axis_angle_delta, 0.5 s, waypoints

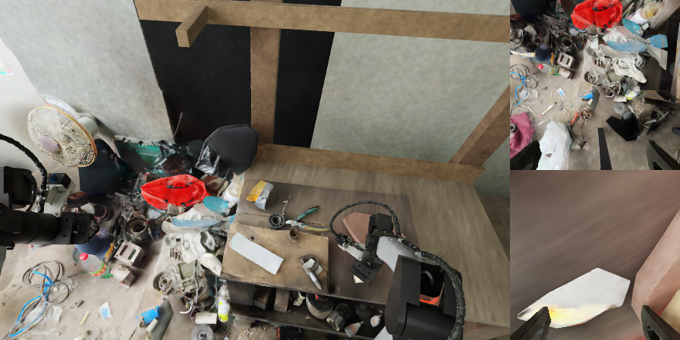R 304 -424 8, 16 -16 -97, 70 -68 23, 81. L 277 354 310, 48 0 -88, -1 -100 0, 93. Camera -41 -60 874, 66 -1 -75, -1 -100 0

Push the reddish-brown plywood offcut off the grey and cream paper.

right position: -0.8 5.1 -0.7; rotation: 0.67 0.74 0.05 5.2; gripper: 8.2
left position: 0.0 0.0 0.0
